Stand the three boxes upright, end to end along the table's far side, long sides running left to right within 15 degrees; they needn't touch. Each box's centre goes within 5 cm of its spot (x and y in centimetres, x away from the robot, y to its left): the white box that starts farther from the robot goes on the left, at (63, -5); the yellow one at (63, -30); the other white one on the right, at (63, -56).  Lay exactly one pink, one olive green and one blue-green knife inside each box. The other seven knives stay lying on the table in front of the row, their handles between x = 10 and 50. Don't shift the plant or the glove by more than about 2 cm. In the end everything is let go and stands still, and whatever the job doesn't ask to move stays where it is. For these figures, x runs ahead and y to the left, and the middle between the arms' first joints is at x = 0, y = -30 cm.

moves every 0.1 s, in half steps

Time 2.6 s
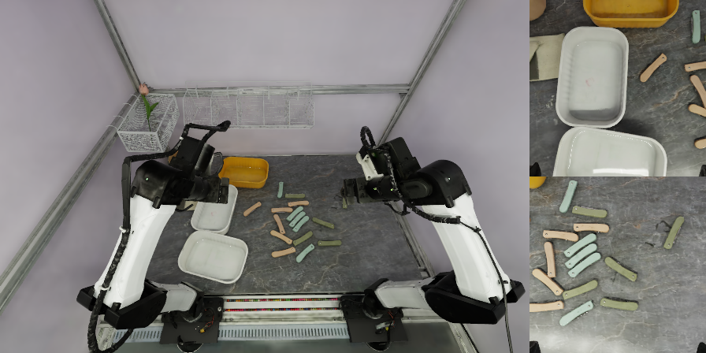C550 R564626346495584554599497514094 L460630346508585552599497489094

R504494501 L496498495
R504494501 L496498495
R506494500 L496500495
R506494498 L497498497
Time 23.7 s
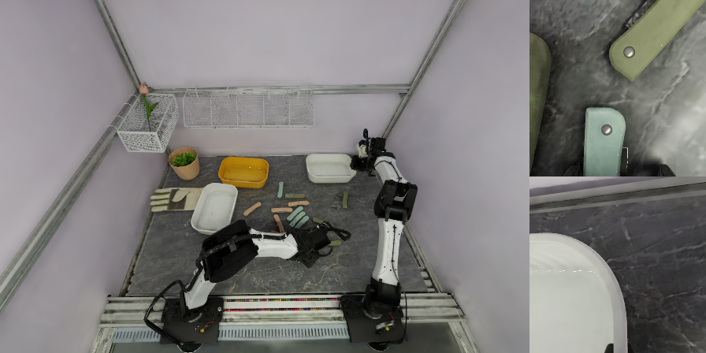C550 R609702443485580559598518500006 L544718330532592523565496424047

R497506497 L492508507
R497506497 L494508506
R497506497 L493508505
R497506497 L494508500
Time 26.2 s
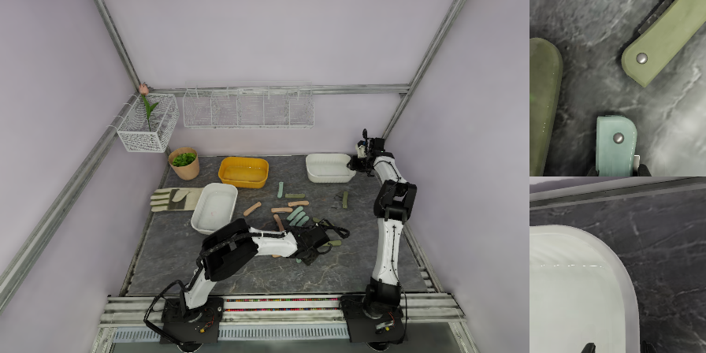C550 R607701442483580558598520500029 L543718332531592522565497424023

R504380499511498494500 L486380490
R497380492512494491500 L490352495
R464404464501474485500 L475358526504492488490
R432406448498456477500 L456384554506484487490
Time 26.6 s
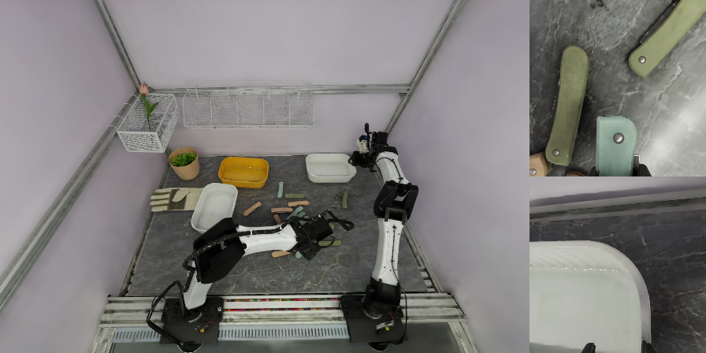C550 R607694442483580558598519503029 L542706332529593522565498424023

R394400430498432471507 L423416592507474489490
R369398415499414468507 L405432613507468489490
R362410405501402468500 L397438622508466487490
R366424400501398468500 L396438625510468486490
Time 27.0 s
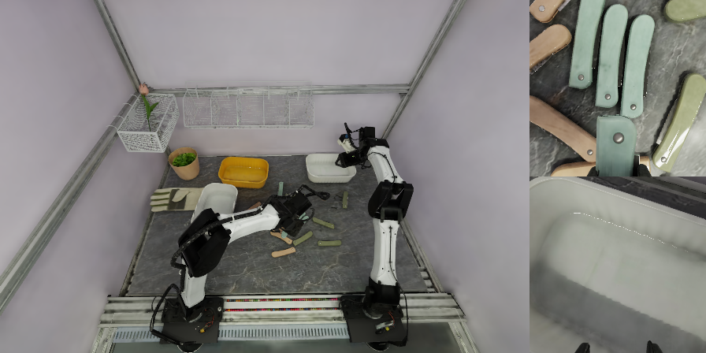C550 R587688432473585546592509537035 L527700352526592528579497438023

R373442397502396471500 L402436625512470485490
R377454395502394476500 L409438624514472486490
R379472395503392480500 L413434631518472485490
R380486397505392483500 L420432637522472484490
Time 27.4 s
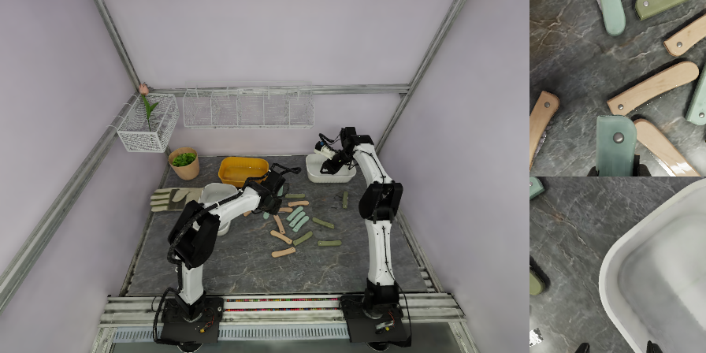C550 R564687416462589525557500582035 L505696376520591536591497458023

R387512398504396488500 L420442644521474486490
R394530400504398492500 L418458644519476489490
R422526420503418497500 L418464644518478491490
R447510442506438500500 L417464642520480491490
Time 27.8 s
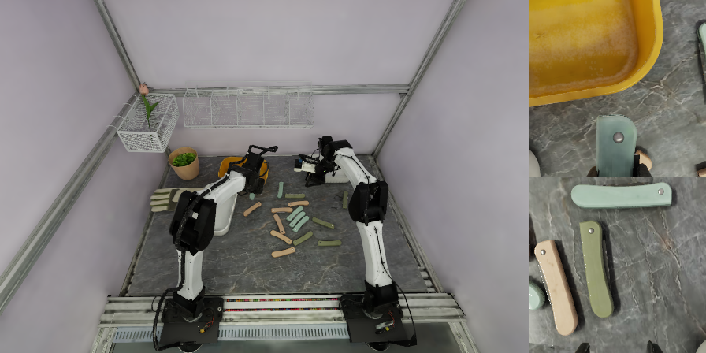C550 R547694402458591506513500599035 L488695399514589544597497475023

R480496467504462501500 L418460644521482493490
R499494479502478499500 L418460644521484493490
R509486488502488499500 L429462632521488494490
R509486490500494500500 L438468612518492496490
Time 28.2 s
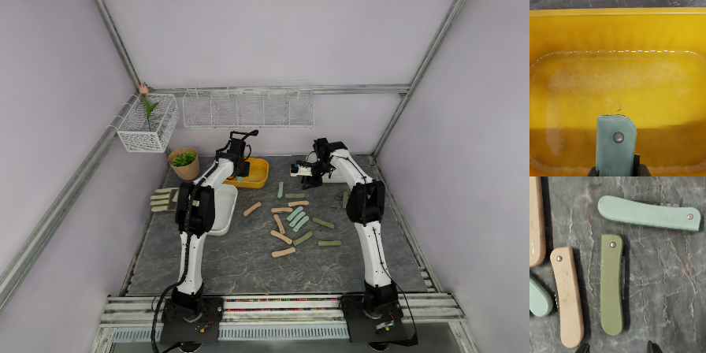C550 R544696400458590503502497600035 L471695423510585552599497488023

R512486491 L466470570512498498490
R512486491 L490468542509502497490
R511486490 L510466516508504497490
R511486490 L518462508509504495490
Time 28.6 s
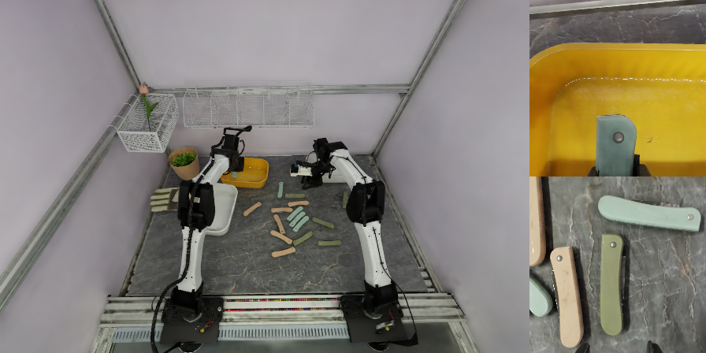C550 R544696400458590503501497600035 L466696430508584553599497490023

R511486490 L520462508509504497490
R511486490 L520462508509504497490
R511486490 L518462508509504497490
R511486490 L518462508509504497490
R511486490 L518462508509504497490
R511486490 L518462508509504497490
R511486490 L518462508509504497490
R510486492 L518462508509504497490
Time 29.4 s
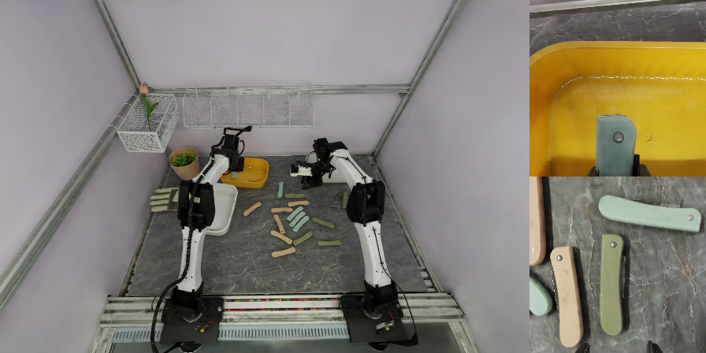C550 R544696400458590503501497600035 L466696430508584553599497489023

R510486492 L519462510509504497490
R510486492 L518464508509502497490
R510486492 L513472506508502497490
R510486492 L509480501
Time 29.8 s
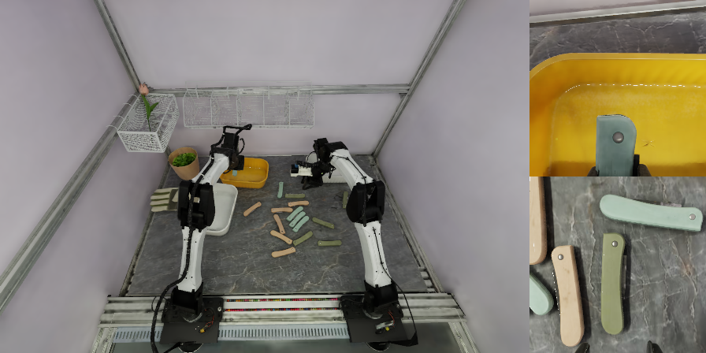C550 R545696400458591503500497600035 L467694431509583555599496489023

R508486493 L509480501
R505486496 L509480501
R499486498 L509480501
R498486501 L509480501
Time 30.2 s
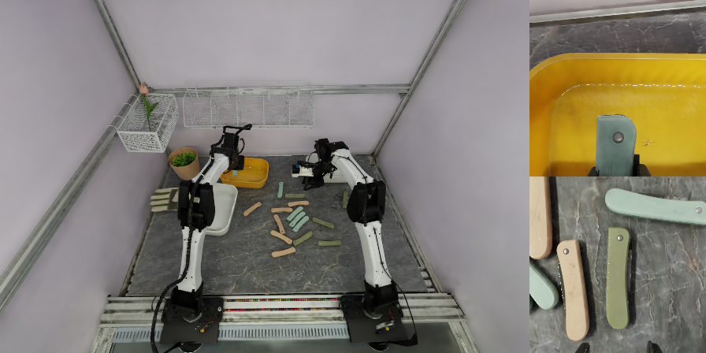C550 R546696399458591501500499600035 L467694431509583554599496489023

R498486501 L511480500
R498486501 L507482502
R498486501 L507482502
R498486501 L505482502
R498486501 L507482502
R498486501 L505482502
R498486501 L505480502
R492494503 L506490506502500499490
R488502502 L505500509497500499490
R477522502 L505522515492500501490
R469538503503504501500 L504550518484500502490
R460554502 L504578511478500504490
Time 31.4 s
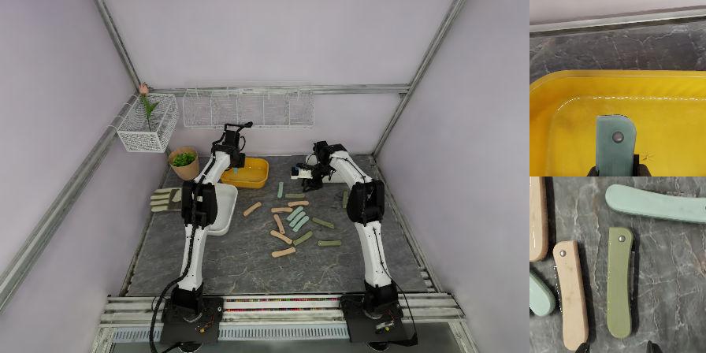C550 R544700399458591500501501600035 L468696435509584554599496489023

R451552507505504502500 L501590504475500503490
R452548513507502502500 L501586496478500504490
R457548516507502502500 L502572495482500502490
R465552515505502502500 L503554497490500502490
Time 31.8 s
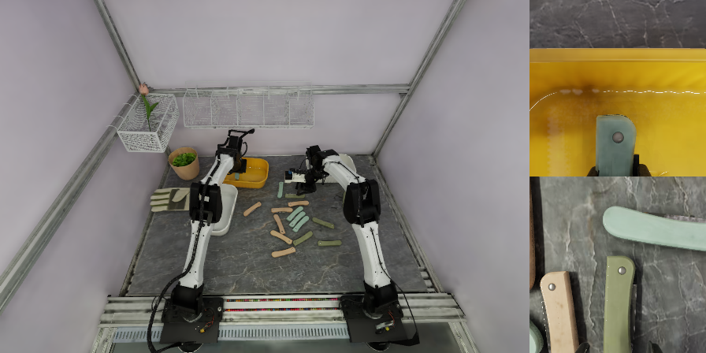C550 R539705399457590502500498600035 L468709436508589545599497489023

R472564506 L503544497494500500490
R479564501497500499500 L503532497
R480562499 L504532499
R485552499 L503530497
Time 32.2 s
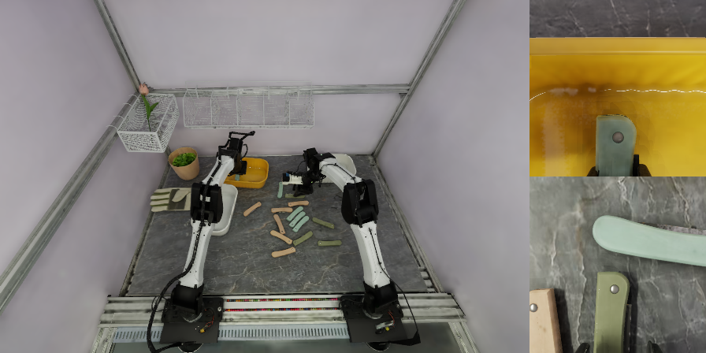C550 R536709400457590503499496600035 L468712436508590544599497489023

R488544496 L501528497
R492538496 L501524497
R494536496 L502518499
R494536494495502498500 L502518499
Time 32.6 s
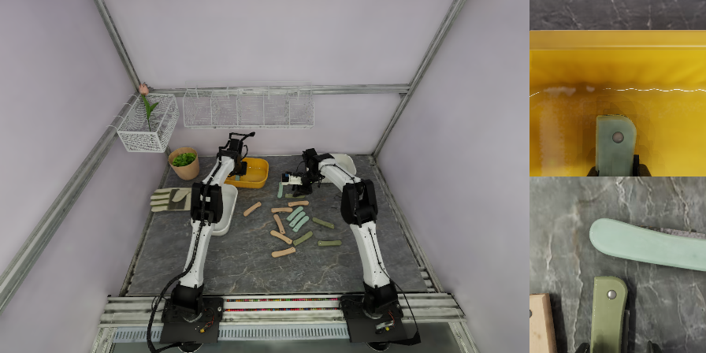C550 R535710400456590504499495600035 L468713435508590543599497489023

R494536494495502498500 L501518497
R495536493495502498500 L501516497
R495536491495502498500 L501516497
R495534491495502498500 L501516497
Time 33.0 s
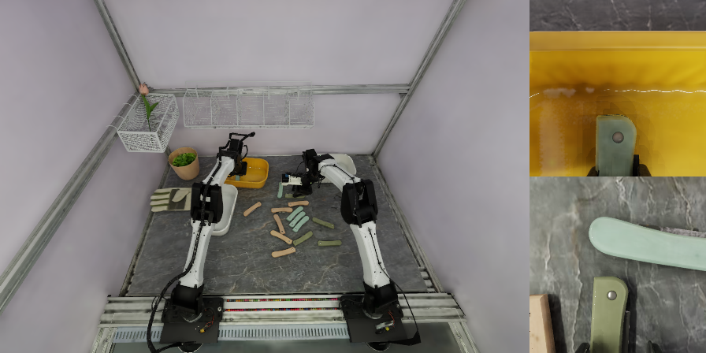C550 R535711400457590504499496600035 L468714436508590543599497489023

R494532494495502498500 L501516497
R492526496 L501516497
R492526496 L501516497
R492526496 L501516497
R492526496 L503516497
R492526496 L501516497
R492526496 L501514497
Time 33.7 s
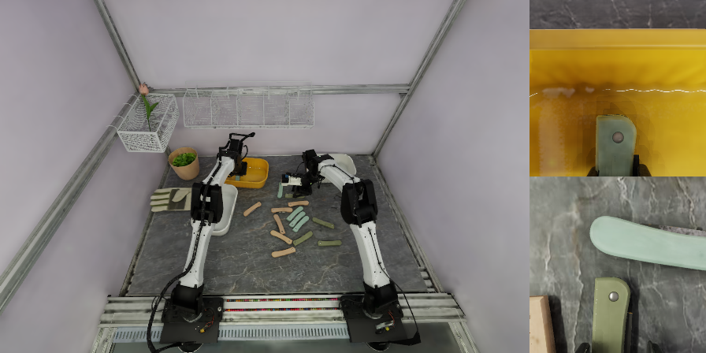C550 R535711400457590503500496600035 L468714436508590543599497489023

R494526496 L501512497
R499524496 L501512497
R501516497 L501512497
R504510499 L501512497
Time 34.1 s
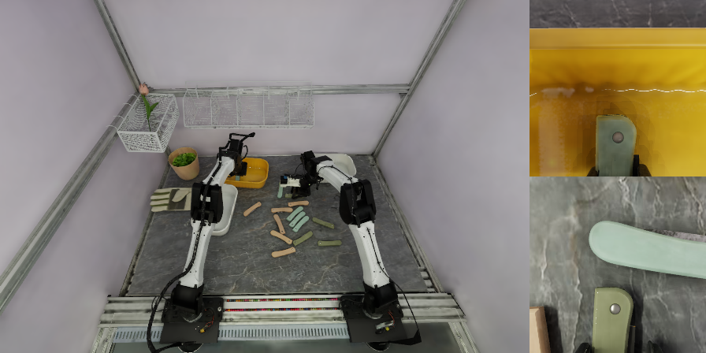C550 R534713399457590503500497600035 L468714436508590543599497489023

R504508499 L501512497
R504508499 L501512497
R504508499 L501512497
R504508499 L501510497
R504508499 L501506497
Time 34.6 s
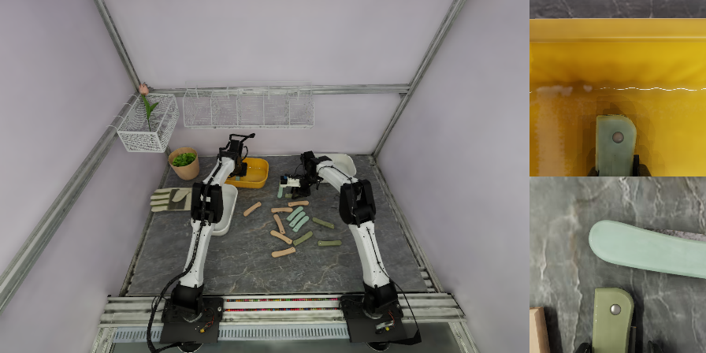C550 R534714399457590502500497600035 L468715435508590543599497489023

R504506499
R504506499
R504506499
R504506499
R504506499
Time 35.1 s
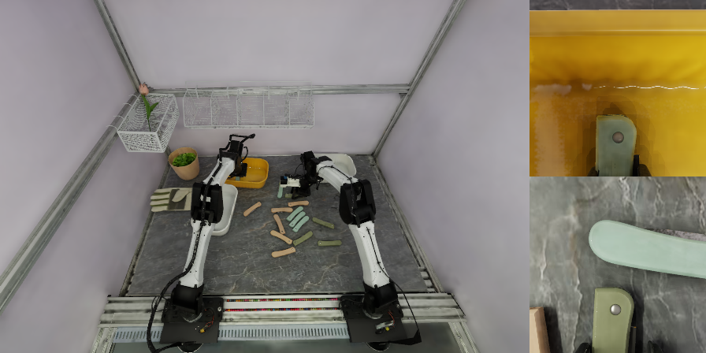C550 R534714399457590502500497600035 L468716435508590542599497489023

R504506499499500498464 L502496499500500500514
R504506499499500498464 L502496499500500500514
R503506497497500499478 L500496500500500500513
R505506496497500497478
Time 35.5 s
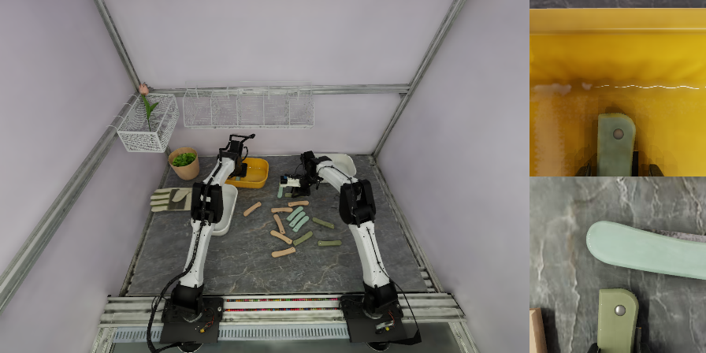C550 R534714400457590503500497600023 L468716435508590542599497489035

R505506496497500497478 L500496500
R505506496 L502496499
R506494498 L501484497
R506484498 L501474496
R508450499 L497438486
R511416500 L496400478
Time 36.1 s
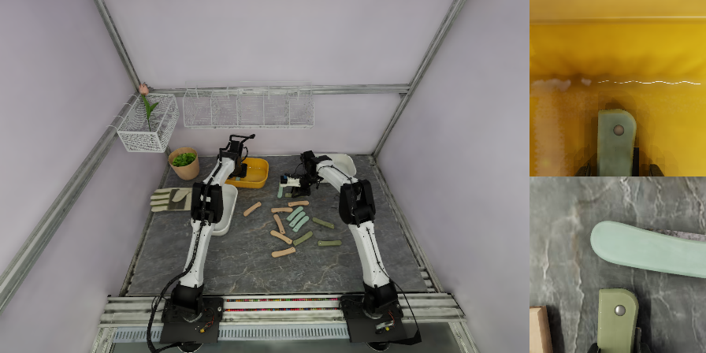C550 R534712399457590502500498600023 L468717434507591540599497489035

R513386502502504499490 L496364465502498499500
R516376498 L497324456506496498500
R532396488498518494490 L503324425507484495500
R547408487499532492490 L504350392502474495500
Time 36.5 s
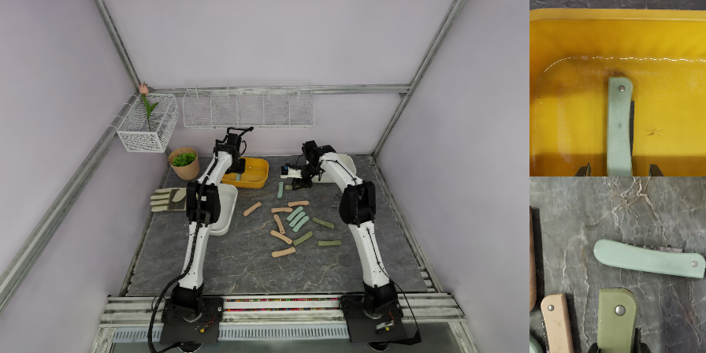C550 R533700401456590504501496600023 L467703429507592539599496491035

R570424494502556489490 L516404350494464496510
R586418507509576488490 L530438340494456496510
R590410544521590493490 L545460341495454498506
R590408572530598495490 L554464351499452498500
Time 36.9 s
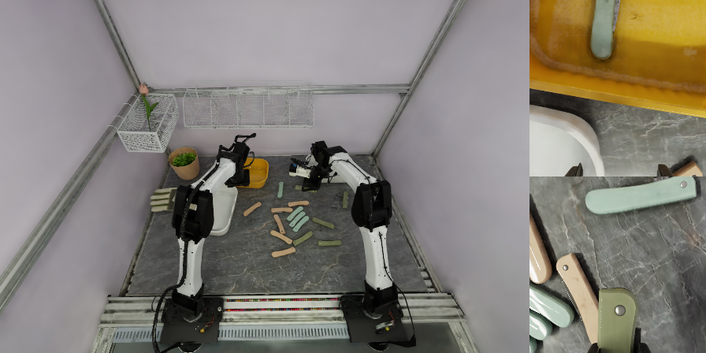C550 R544694398467593512536501593023 L474695398502595530600495508045

R589422593532602499490 L567466363504456501500
R588434602530602502490 L576470368507458502500
R588440619532604507490 L588480379510464505500
R589442627534604511490 L594490383511468507500
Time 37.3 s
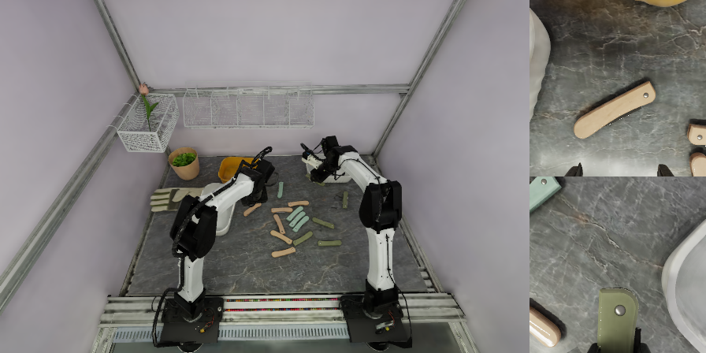C550 R555691410479592533575493566023 L492695377498595530598496519045

R590446644537602514490 L600498394511472507500
R590452661540602517490 L604502405513474508500
R580466656538590518490 L593506428515474507500
R572472642534582518490 L585514448514476510500
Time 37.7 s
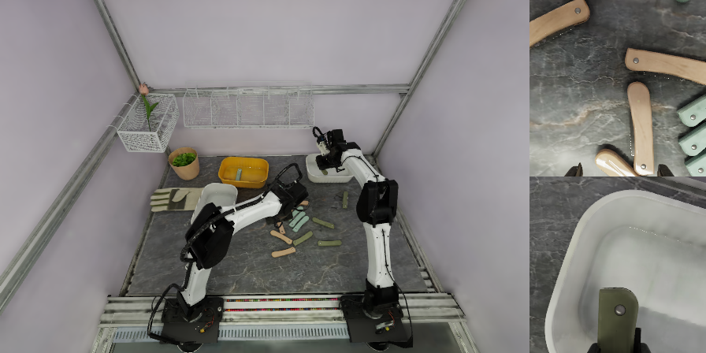C550 R565690432492585552597494525023 L515698360496594535597495522045

R554468602528560513490 L548508474512478509500
R540460570524542508490 L518496491511480507500
R527456535517524505490 L487484505509484507500
R520452527517516500490 L479480507507488508500
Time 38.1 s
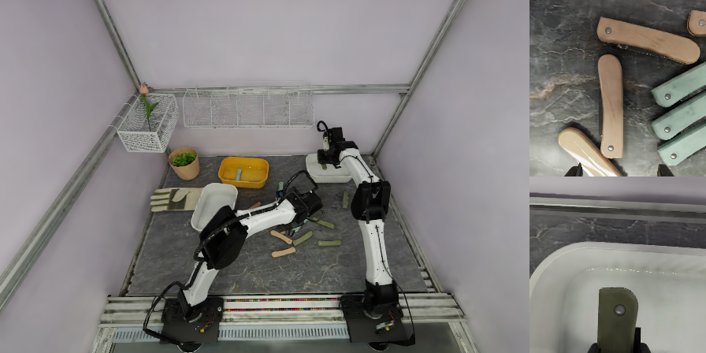C550 R568691442498582557600498506023 L521700357495593537596495528045

R518456521514510497490 L481482507505492509500
R519464518511508496490 L482484504505494509500
R517464517511506496490 L482486504505494509500
R517466517511506496490 L482486504503496509500
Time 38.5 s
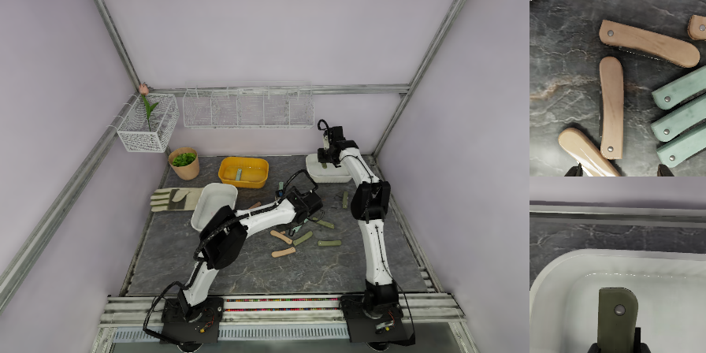C550 R569690442498581558600499505023 L521700358494593537595494530045

R518468515511506496490 L481486505503496509500
R518468515511506496490 L482486504503496509500
R518468515511506496490 L482486504503496509500
R518468515511506496490 L482486504503496509500
R518468515511506496490 L482486504503498509500
R516468514509506497490 L484488504503498509500
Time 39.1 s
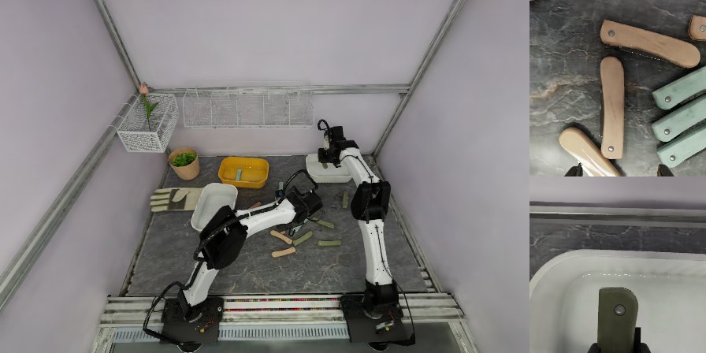C550 R570690443500581558600498503023 L521700357494593537595494530045

R511470513510504498490 L484488504503498509500
R506472511508502499490 L484488504503498509500
R501478508506500500490 L482488504503498509500
R501478508506500500490 L482488504503498509500
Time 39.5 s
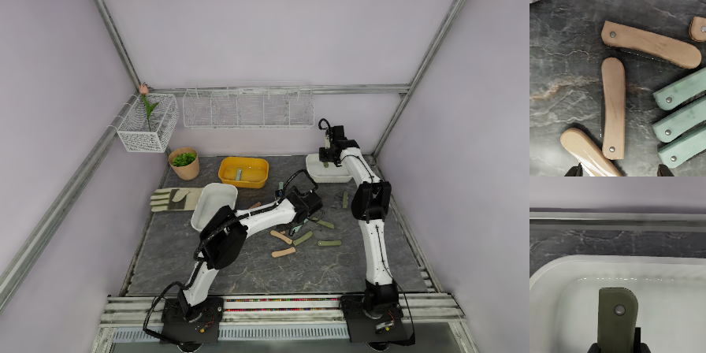C550 R571689443501580559600497502023 L521699358493592537595495530045

R500478506506500500490 L484488504503498509500
R501478508506500500490 L488490502503498508500
R500478506506500500490 L489490504503498508500
R500478506506500500490 L489492504502498506500
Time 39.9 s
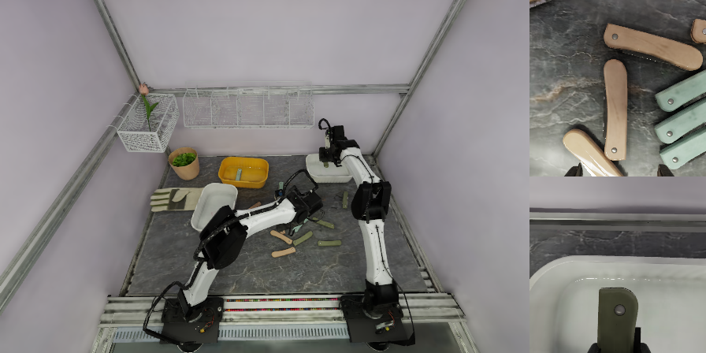C550 R571689443502580559600497502023 L521699358493592538595496530045

R500478506506500500490 L489492504502498506500
R498478507506500500490 L488492502502498506500
R498478507506500500490 L488492502502498506500
R500480506506500500490 L488492502502498506500
R498480507506500500490 L488492502502498506500
R498490507504500501490 L488502507502498506500
R498500507 L488512513502498506500
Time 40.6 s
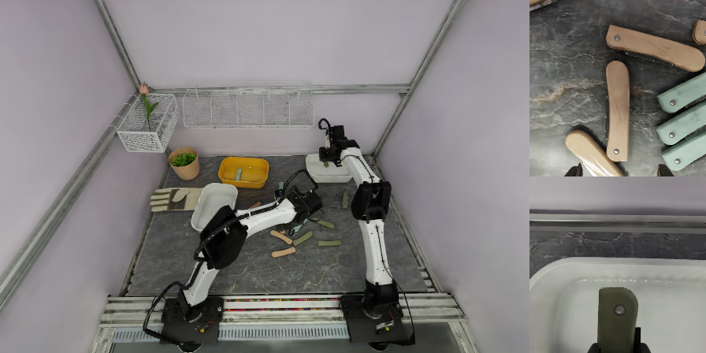C550 R571689444502580560600496502023 L520699358491592538595496530045

R498522507498500501490 L487534524
R500542506496502499490 L486556533
R499568504491502499490 L484570538
R501584504489502500490 L482578538
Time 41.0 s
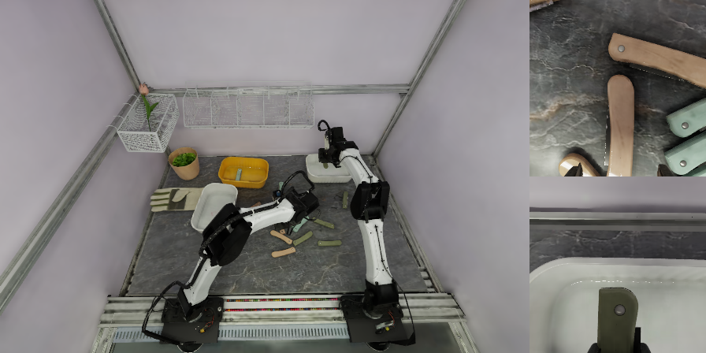C550 R571693444502581559600496501023 L518707362489592538595498532045

R501588504491502499490 L488570536
R501586504491502499490 L493562532504500499500
R501576504 L497546527
R501566504 L497536520
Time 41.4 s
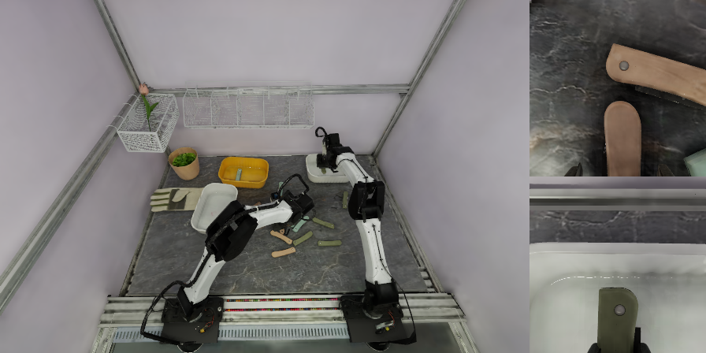C550 R571702445503583556600496500023 L517715366489592538594498533045

R501554502 L497524514
R501542504 L493518509
R502528506 L491514505
R501524504 L491512503
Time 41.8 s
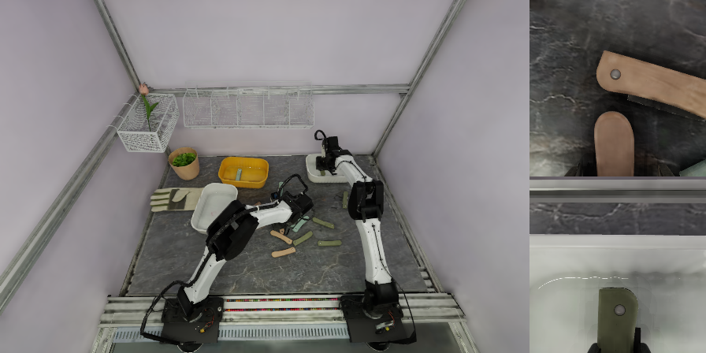C550 R571707445503583556600496500023 L517717368491591539594495533045

R502526499 L490512502
R501526497 L489512500
R501524497 L489512500
R501524497 L489512500
R501524497 L489512500
R501524497 L489512500
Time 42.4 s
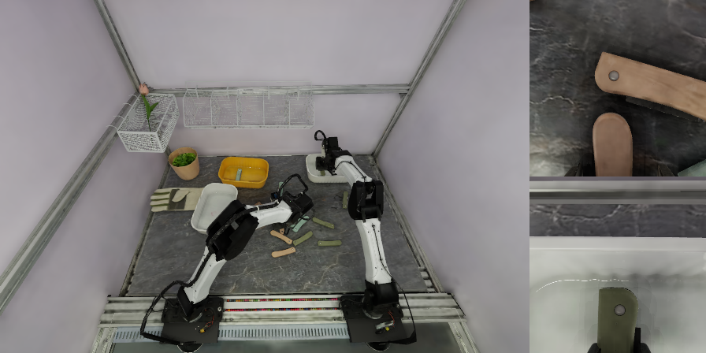C550 R571708445503582556600496500023 L518717368491591540594495533045

R501522496 L489512500
R501516497 L489512500
R501514497 L491512499
R501514497 L493508498
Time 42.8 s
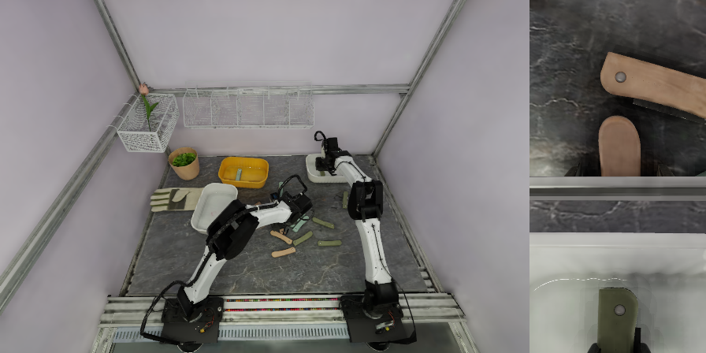C550 R571708445503583556600496500023 L516718368490592539595497532045

R501514497
R501514497
R501514497
R501514497
R501514497
R501512497
R501512497
R501512497
R501512497
R501512497
R501512497
R501512497
R501512497
R501510497
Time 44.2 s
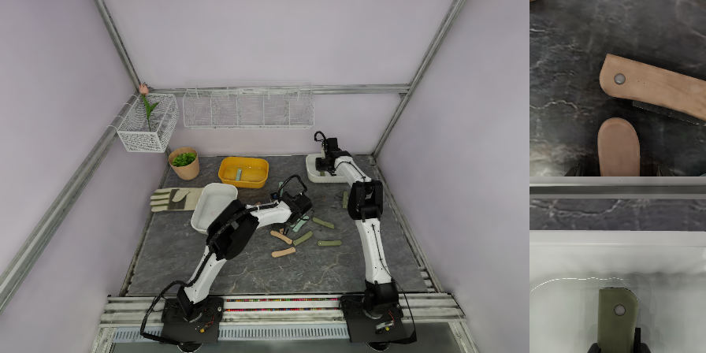C550 R571709445503583556600496500023 L517718368490591539595497532045

R501510497
R501508497
R501506497
hold
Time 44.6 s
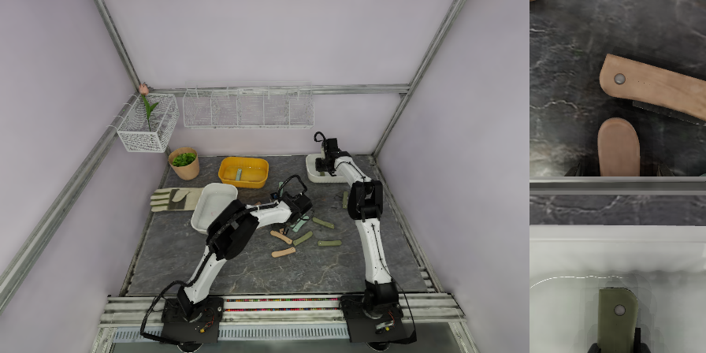C550 R571710445503583555600496500023 L517718368490591539595497532045

hold
hold
hold
R500500500500500500514 L497502499499498503460
R500500500500500500514 L497502499499500503460
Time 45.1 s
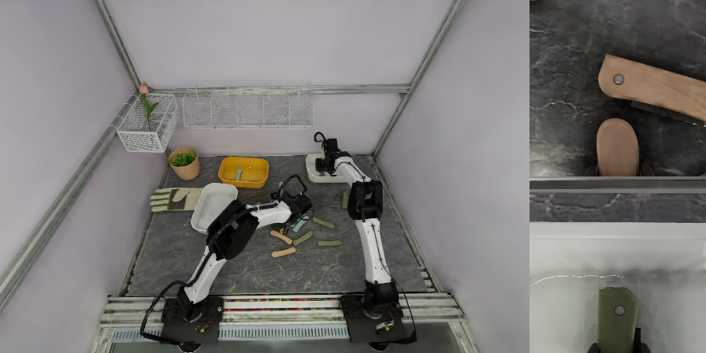C550 R571710445503583555600496500029 L517718368490591540595496532024

R500500500500500500512 L497502497499500503474
L497500497499500503478
L497500497498498501478
L497502497498498501478
L497490497
L499478496
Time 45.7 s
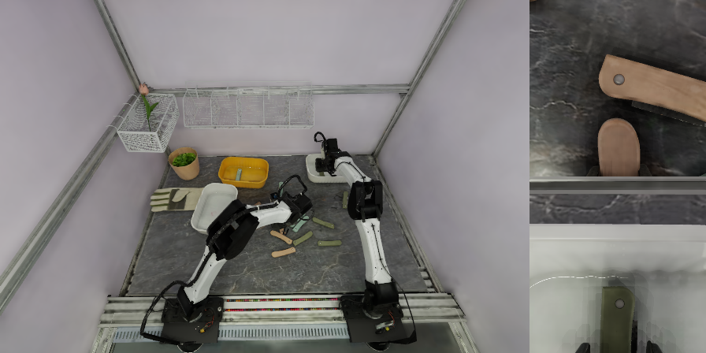C550 R571710445503583555600496500035 L517718368490591540595496532023

L498440494499500503490
L499402492
R499490498 L504364494
R499480498503500501500 L511334496504502494490
